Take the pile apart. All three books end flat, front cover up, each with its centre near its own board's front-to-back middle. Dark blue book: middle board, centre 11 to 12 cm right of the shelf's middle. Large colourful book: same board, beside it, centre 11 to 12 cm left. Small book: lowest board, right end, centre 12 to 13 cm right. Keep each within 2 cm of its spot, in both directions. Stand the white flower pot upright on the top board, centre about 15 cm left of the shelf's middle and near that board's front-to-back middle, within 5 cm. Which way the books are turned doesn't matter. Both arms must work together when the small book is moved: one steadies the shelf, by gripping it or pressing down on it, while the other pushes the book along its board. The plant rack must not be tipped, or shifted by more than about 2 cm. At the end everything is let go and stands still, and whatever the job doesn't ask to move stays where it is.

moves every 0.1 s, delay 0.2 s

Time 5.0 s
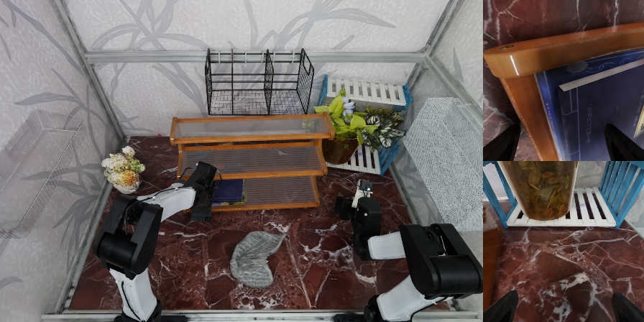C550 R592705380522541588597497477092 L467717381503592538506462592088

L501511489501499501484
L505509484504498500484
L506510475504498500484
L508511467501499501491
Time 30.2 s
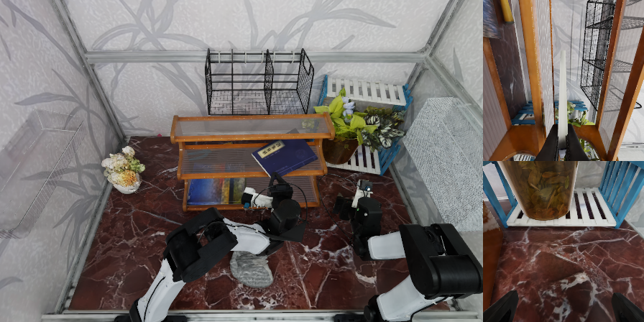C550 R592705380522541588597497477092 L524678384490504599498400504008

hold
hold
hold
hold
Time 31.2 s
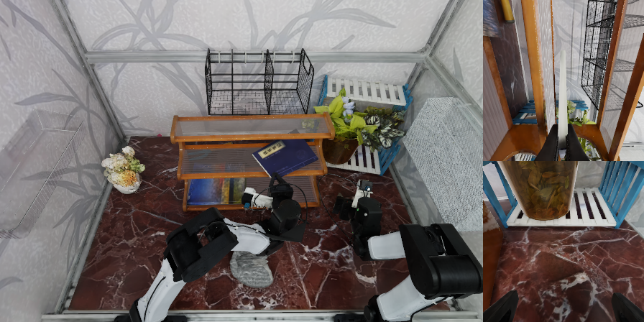C550 R592705380522541588597497477092 L524679385490504599499400504008

L501504493502497499514
L500503495500498501507
L500503495500499502525
L499504496499499504517
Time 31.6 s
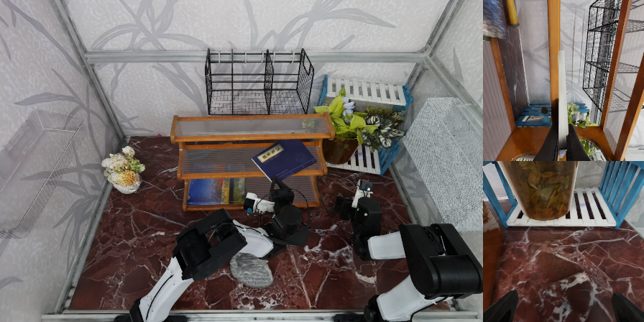C550 R592705380522541588597497477092 L525682384486501599497400501013

L501504495498500503531
L502504493498501503521
L501504480497508503511
L499503467495515502500
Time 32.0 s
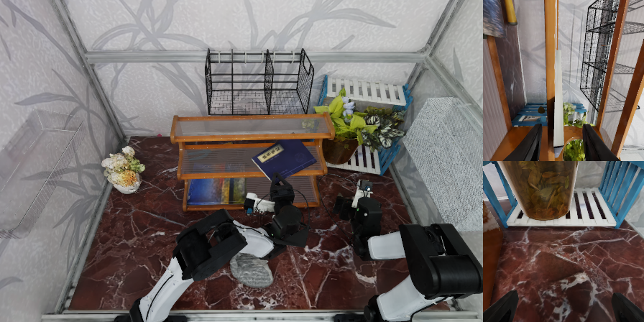C550 R592705380522541588597497477092 L525682383486501599496400500054

L492504457492520503500
L489498456491521501500
L492497470493516500500
L485509479490512502500
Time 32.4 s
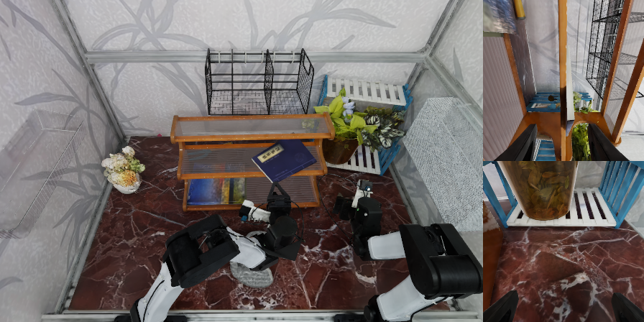C550 R592705380522541588597497477092 L523684374499506600500400506054

L477522483486509504500
L469527483484508506500
L463524486483505505494
L458523492483503505494
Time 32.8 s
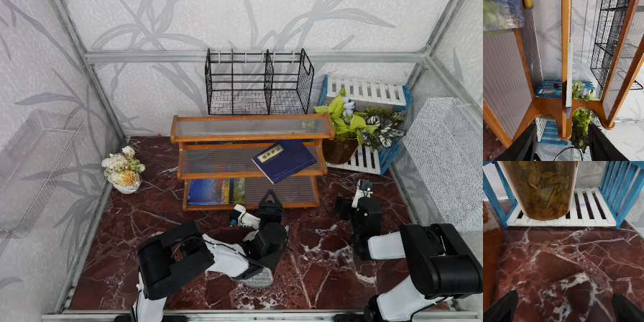C550 R592705380522541588597497477092 L519684366511514598501401514054

L456526493482502506500
L454529493481502506500
L454531493481503506500
L458530493482503506500
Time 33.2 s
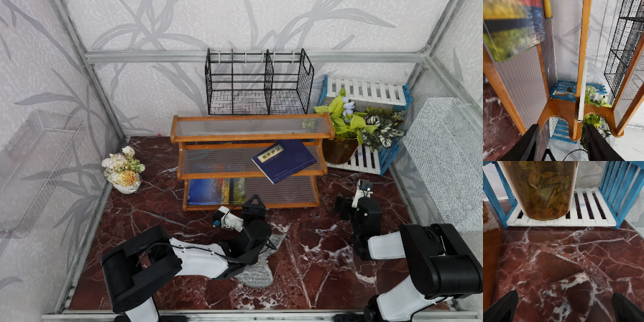C550 R592705380522541588597497477092 L507687365514528595503404528049

L458531494481503506492
L458532495480503505492
L464529495482503505495
L465532498481503505495
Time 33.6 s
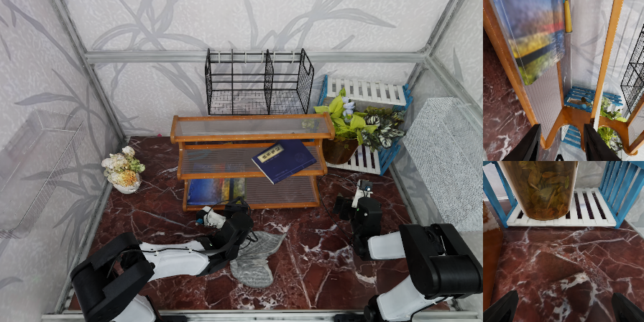C550 R592705380522541588597497477092 L493693366514544589505410544041

L467535501480504505495
L472530500483503504500
L477528505485502504500
L484525508487502504500
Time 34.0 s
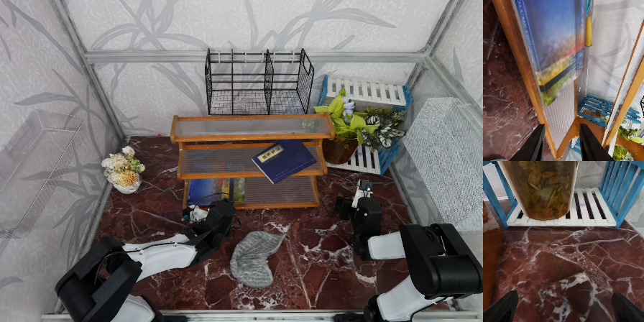C550 R592705380522541588597497477092 L483699369513556582506417556037

L485523513488501504500
L487517509491501504500
L491515506492502504492
L493514504493502503492
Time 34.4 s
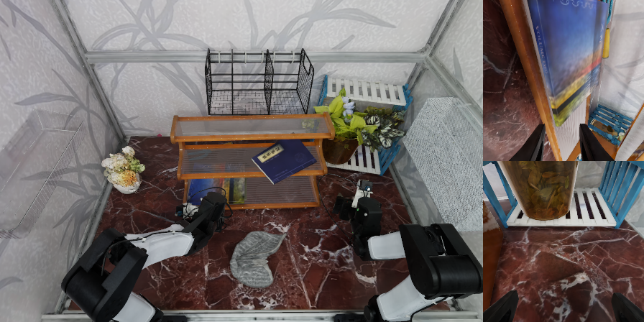C550 R592705380522541588597497477092 L477706374511566574506425566037

L491515506493501503500
L491514504493500503500
L492512503494500504500
L493510503494501503500
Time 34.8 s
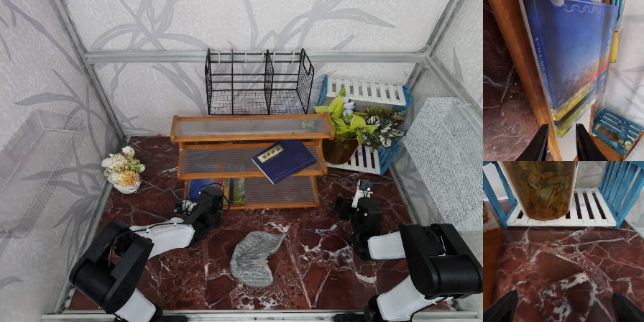C550 R592705380522541588597497477092 L476708376511569571507428569029

L492511502494500503500
L490511502494500503500
L491511500495500504500
L493509498496501503500
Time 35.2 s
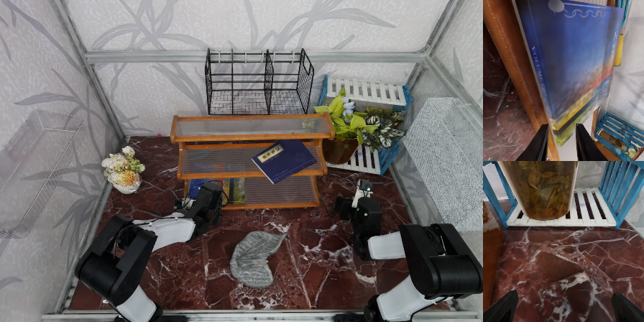C550 R592705380522541588597497477092 L475710379511572569507431572029

L495507497497501503500
L495506496497500503500
L495506496497500503500
L495505496497500503500
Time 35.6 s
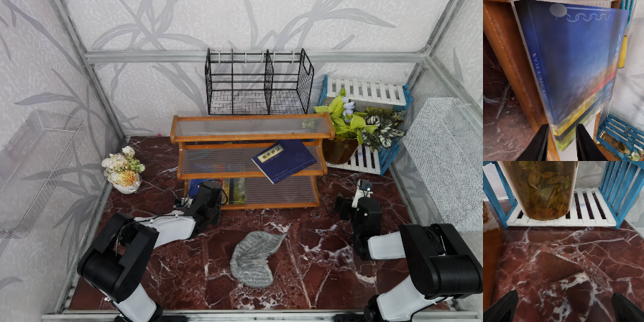C550 R592705380522541588597497477092 L475711379511573567507432573029

L495505496497500503500
L495505497498500502500
L496503498
L497502499
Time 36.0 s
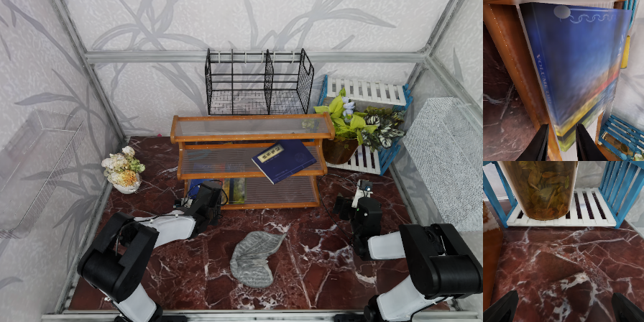C550 R592705380522541588597497477092 L474711379510574566508433574029

L498502499
L499502499
L499502499
L500502499
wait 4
L500501503
L500502507
L500502511
L501498516
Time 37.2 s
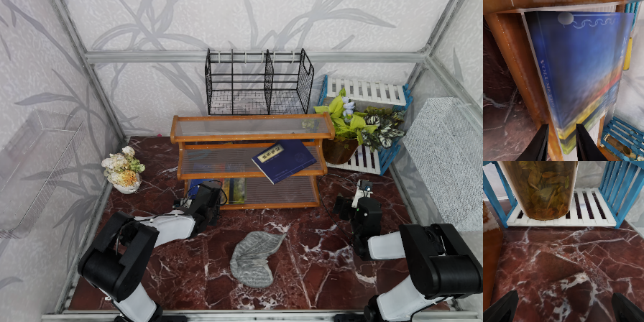C550 R592705380522541588597497477092 L473713379509575565509434575029

L502496513
L503495510
L504495507503501499500
L504497506503501499500
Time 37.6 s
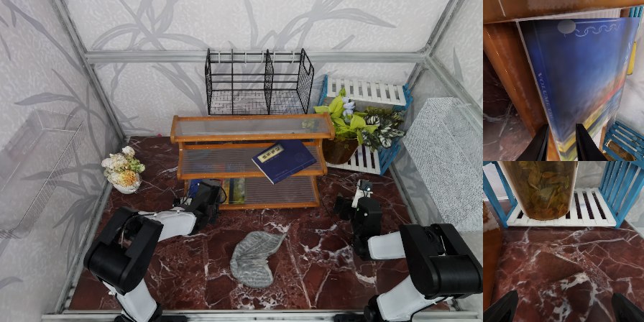C550 R592705380522541588597497477092 L472714381508576565509435575029

L503500506
L503501505
L502504504
L501506502500500499500
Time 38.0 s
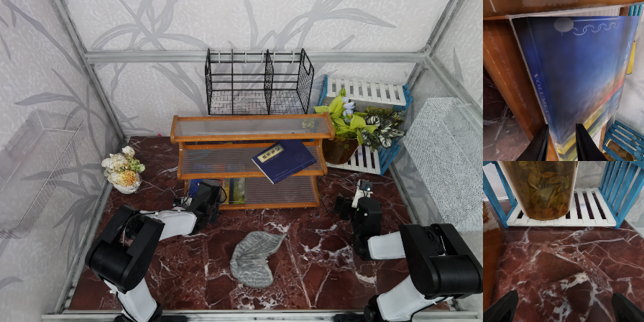C550 R592705380522541588597497477092 L473715382508575565509434575029

L501507501
L500506500
L500506499
L499505498
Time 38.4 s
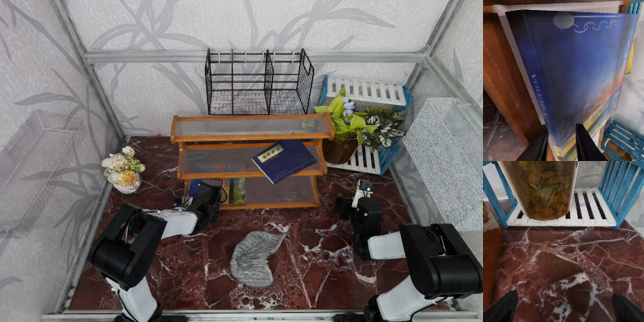C550 R592705380522541588597497477092 L473715383509574567509433574029

L499505498
L499505497
L499505497
L499505497
L499505497
L499505497
L499505497
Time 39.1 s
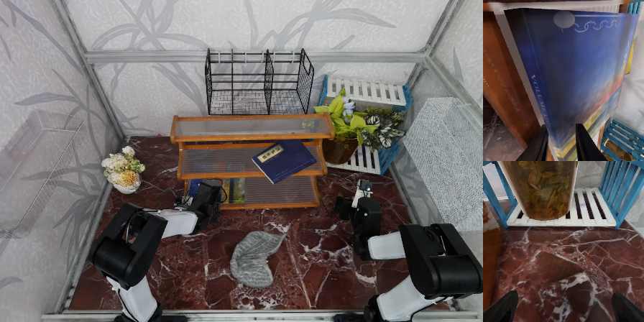C550 R592705380522541588597497477092 L473715384509574567508433573029

L499504496
L500504496
L499504496
L500503497
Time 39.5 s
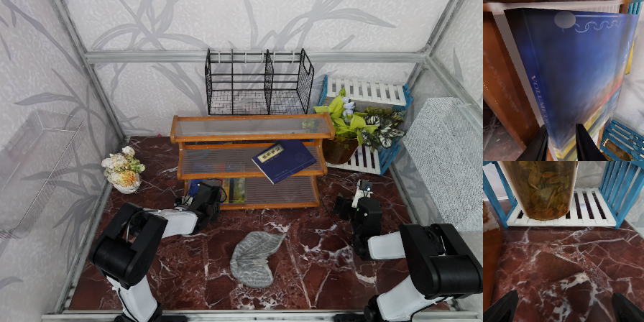C550 R592705380522541588597497477092 L473716384509574567508432573029

L500503497
L500503497
L500503497
L500503497
L499503498
L499503498
L499503498
L500503498
L499503498
L499503498
L499503500
L499504503
L499504504
L499503505
L499503503499501501491
L498503502500501501491
L498502503500500501490
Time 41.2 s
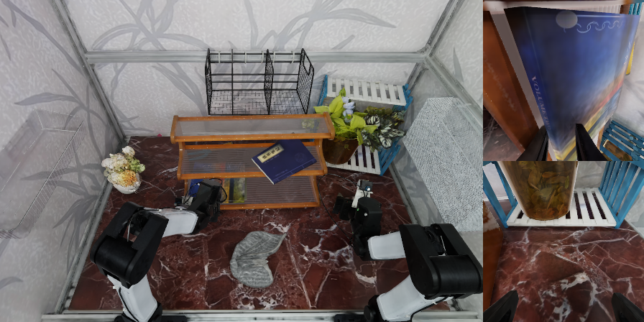C550 R592705380522541588597497477092 L473716384509574567508433574027

L499501504501500501493
L499501504501500501478
L499501504501500501479
L499501504501501501479
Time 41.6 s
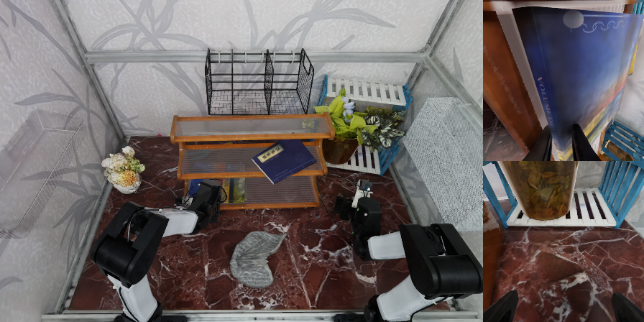C550 R592705380522541588597497477092 L473716384509575566508433574021

L499501503
L499501503
L499494504505500500490
L499486505509500500490
L499480503511500499490
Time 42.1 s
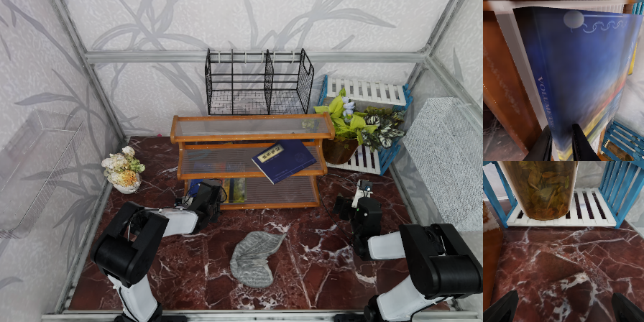C550 R592705380522541588597497477092 L473716384509574566508433574021

L499473502513499499490
L500472495515499499481
L499472489516498499482
L499475483516497499483
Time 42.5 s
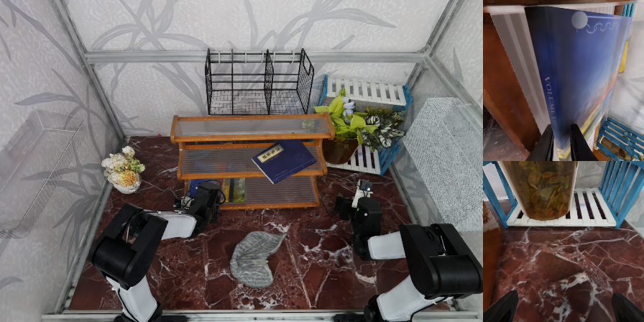C550 R592705380522541588597497477092 L473715384511570571507428569017

L499475482517497498484
L500475484518497497484
L501474485518497496490
L503474490519497495490
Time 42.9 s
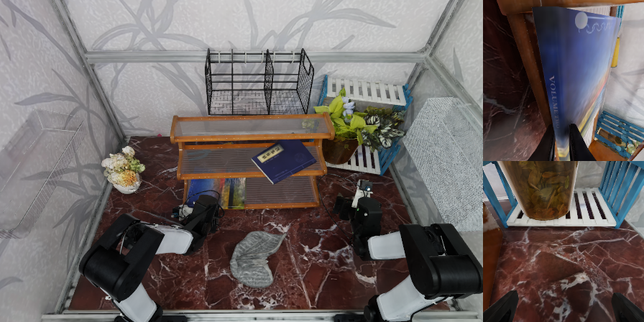C550 R592705380522541588597497477092 L473714375511564576507423563015

L505475494520498494490
L505481499518498495490
L505485502515498496490
L505487504512499497490
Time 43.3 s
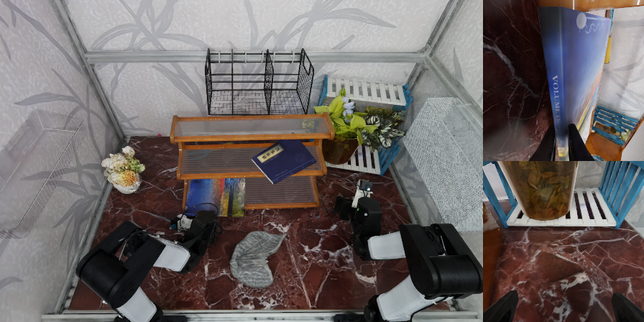C550 R592705380522541588597497477092 L472715369512555582506417555014

L504489503510500497490
L504491502509500498490
L503493502506500499514
L502494501504499501500
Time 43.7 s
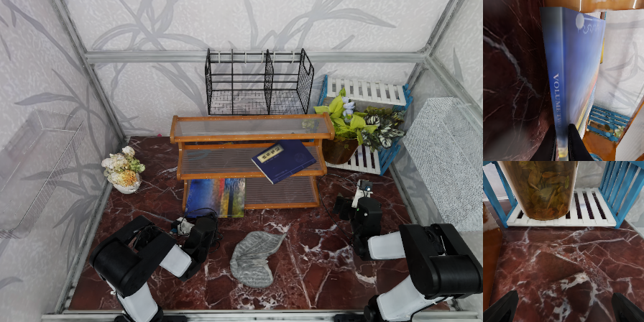C550 R592705380522541588597497477092 L472716368512549586503413549013

L502495500503499502500
L503490503505498500500
L503489504506498499500
L503489505506498499519
